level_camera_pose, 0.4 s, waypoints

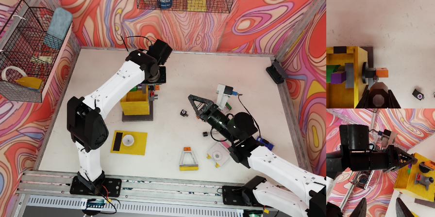R 100 582 356, -72 -9 69, 24 90 37, 36. L -39 669 511, 3 88 47, 100 -4 1, 23. Camera 853, 0 88 48, 100 0 0
R525646339428491569524590537036 L490667378503588547600496501023

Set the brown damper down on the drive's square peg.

L489669379499586552600499503000
